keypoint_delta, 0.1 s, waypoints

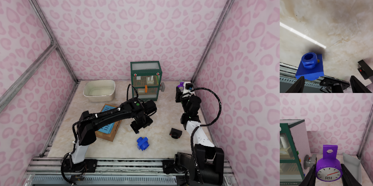R 270 600 545, -7 1 100, 100 0 7, 42. L 23 753 337, 16 99 -3, 82 -11 57, 79. Camera 880, 0 77 64, 100 0 0

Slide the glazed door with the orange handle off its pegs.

R499500500543499503460499497 L509493505481494538483502554
